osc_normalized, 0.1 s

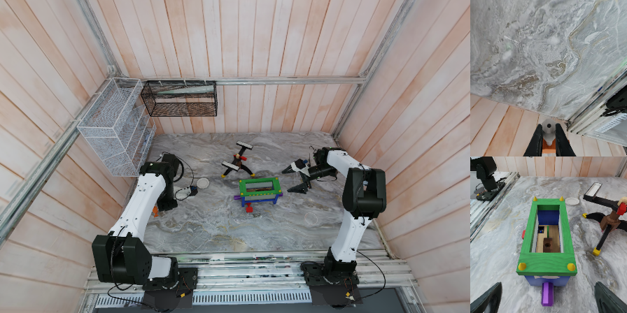R 339 -177 139, -6 91 -41, 100 7 0, 92. L 227 322 160, 1 22 -97, -93 -35 -9, 13. Camera -117 59 880, 63 -1 -78, -2 -100 0

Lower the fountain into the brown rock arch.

[0.000, 0.000, 0.000, 0.000, 0.000, 0.000, -1.00, 0.019, -0.070, 0.018, 0.012, -0.068, 0.009, 1.00]
